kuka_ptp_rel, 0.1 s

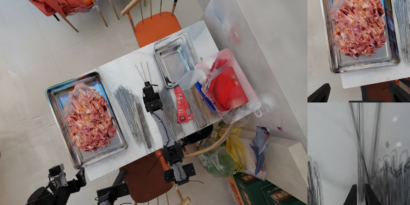R joints 5 140 121 -52 3 3, 548 -188 41, 31 -2 -95, 2 -100 2, 13. L joints 12 77 99 -85 7 11, 275 271 314, 44 -1 -90, -1 -100 1, 92. Camera 454 -176 1031, 5 -2 -100, -27 -96 0

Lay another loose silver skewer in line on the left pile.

R: PTP_REL {A1 -0.02, A2 -0.14, A3 -0.34, A4 0.31, A5 0.04, A6 -0.15}
R: GRIP(14.4)
